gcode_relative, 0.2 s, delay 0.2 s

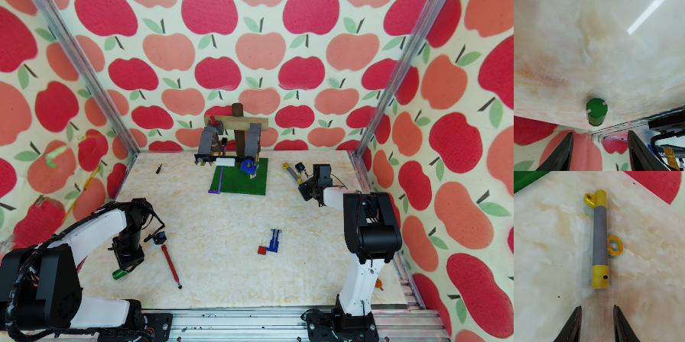R 495 -265 39, 67 13 -73, 45 -85 27, 31. L 168 376 63, -25 38 -89, -80 -60 -3, 54. Camera -59 -56 798, 65 0 -76, 0 -100 0

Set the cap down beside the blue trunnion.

T1 G91 G1 X0.2 Y-0.4 Z0.2 A-0.3 B0.0 C0.0 S30.9
T2 G91 G1 X0.2 Y0.1 Z0.3 A0.1 B-0.2 C0.2 S53.6
